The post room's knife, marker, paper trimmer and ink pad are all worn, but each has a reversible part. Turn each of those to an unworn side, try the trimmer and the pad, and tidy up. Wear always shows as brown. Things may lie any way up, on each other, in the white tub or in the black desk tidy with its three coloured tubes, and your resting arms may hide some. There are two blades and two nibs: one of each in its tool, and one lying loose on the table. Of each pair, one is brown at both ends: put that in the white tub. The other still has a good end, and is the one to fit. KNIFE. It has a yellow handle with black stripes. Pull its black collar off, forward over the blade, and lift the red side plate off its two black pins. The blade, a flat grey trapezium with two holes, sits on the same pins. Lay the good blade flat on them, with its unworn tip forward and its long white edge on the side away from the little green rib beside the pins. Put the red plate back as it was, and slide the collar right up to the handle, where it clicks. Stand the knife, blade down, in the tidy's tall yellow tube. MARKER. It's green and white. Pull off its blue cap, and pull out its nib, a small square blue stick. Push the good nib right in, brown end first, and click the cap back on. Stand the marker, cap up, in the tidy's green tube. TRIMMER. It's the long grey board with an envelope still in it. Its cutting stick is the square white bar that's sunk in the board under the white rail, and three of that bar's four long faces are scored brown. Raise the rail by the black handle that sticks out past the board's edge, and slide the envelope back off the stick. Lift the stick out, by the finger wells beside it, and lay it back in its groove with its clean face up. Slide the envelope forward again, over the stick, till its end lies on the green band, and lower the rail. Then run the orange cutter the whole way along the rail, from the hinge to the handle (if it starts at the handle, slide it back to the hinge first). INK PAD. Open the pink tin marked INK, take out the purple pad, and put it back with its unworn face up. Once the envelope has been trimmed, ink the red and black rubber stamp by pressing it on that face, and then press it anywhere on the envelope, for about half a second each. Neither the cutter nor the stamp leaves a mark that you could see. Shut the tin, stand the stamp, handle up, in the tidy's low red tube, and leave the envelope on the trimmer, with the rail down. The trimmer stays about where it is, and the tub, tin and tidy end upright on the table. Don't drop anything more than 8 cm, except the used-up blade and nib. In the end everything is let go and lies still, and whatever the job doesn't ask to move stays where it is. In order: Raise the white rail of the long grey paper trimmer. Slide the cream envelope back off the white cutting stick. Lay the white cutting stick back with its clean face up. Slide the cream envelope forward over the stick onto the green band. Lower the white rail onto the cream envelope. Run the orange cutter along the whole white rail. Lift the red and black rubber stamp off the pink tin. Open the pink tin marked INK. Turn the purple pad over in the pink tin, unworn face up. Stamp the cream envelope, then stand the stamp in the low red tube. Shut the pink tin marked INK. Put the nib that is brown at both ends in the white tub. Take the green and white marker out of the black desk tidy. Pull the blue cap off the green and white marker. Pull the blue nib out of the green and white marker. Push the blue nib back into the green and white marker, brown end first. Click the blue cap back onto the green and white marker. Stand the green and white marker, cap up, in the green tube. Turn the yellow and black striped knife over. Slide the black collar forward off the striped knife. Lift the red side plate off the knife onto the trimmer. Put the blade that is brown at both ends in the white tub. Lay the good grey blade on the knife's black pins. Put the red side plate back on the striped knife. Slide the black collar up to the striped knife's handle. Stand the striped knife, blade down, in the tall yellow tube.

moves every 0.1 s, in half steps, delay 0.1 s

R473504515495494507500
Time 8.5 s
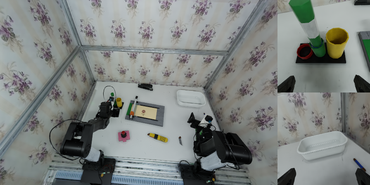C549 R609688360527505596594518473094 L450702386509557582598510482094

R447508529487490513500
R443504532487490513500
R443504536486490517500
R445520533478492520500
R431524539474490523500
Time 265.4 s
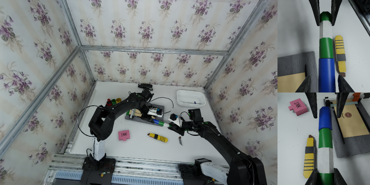C549 R552690340429564529538499592024 L529688350561576476462501408044

L500510500502498504495
L500506502500498502490
L498504500500500502490
L500500500500500500490
L500500500500500500490
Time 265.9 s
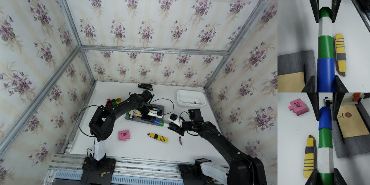C549 R552690340429564529538499592024 L529690350560577477463501407030

L500500500500500500490
L500500500500500500490
L500500500500500500495
L500500500500500500495
L500500500500500500495
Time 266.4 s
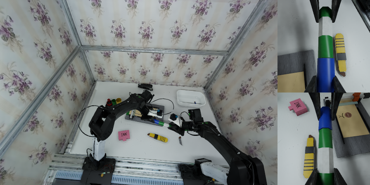C549 R552690340429564530538499592024 L529690350560577477463501407025

L500500500500500500505
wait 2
L490500505
L481500508
L471500511
L463500512
L455500516
L451498515
L453496513
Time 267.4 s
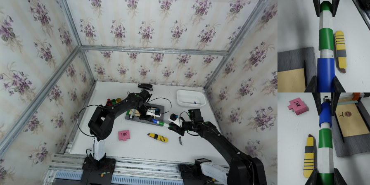C549 R552691340430565530539499592024 L525691351560577477463501407025

L457492508
L466488503
L470484503
L474484500
L474482500
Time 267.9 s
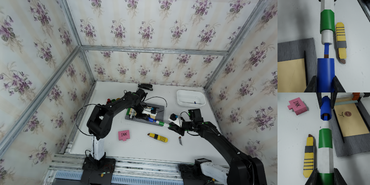C549 R552691340430565530539499592024 L519692354559578477464500407025

L474482500
L476482500
L478480498
L484480496
L489480493
